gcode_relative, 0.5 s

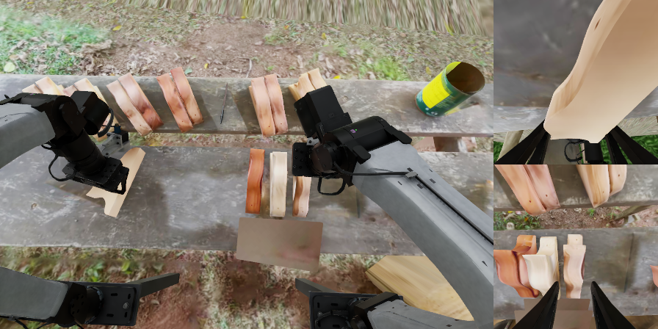R 315 -186 107, 27 -1 -96, -3 -100 0, 46. L 262 295 53, -25 7 -96, -26 -97 0, 71. Camera 114 -57 630, 35 2 -94, 4 -100 -1

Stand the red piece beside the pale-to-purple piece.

T1 G91 G1 X-21.1 Y-128.6 Z-2.4 A-0.4 B4.8 C9.5 S74.2
T2 G91 G1 X29.6 Y-83.0 Z52.0 A4.4 B-25.5 C-36.7 S29.9
